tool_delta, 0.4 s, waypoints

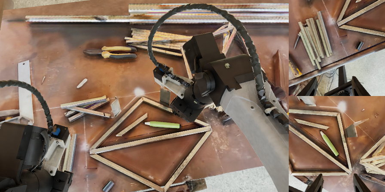R 101 535 257, -19 96 23, 62 -6 78, 51. L -199 527 67, 1 98 22, 97 5 -26, 57. Camera 702, 0 88 47, 100 0 0

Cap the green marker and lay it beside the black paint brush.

R498474610519485444487 L505593610490478551484
